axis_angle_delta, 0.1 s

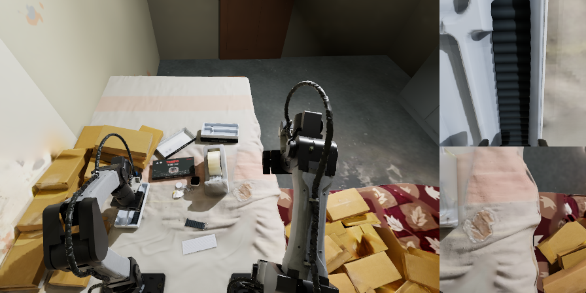R 276 -256 310, 49 -1 -87, 0 -100 2, 93. L 248 259 45, -2 0 -100, -8 -100 0, 33. Camera -94 -64 849, 63 -1 -78, 0 -100 1

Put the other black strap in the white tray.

left position: -0.9 -5.3 3.5; rotation: 0.00 -0.04 -1.00 22.7; gripper: 3.2
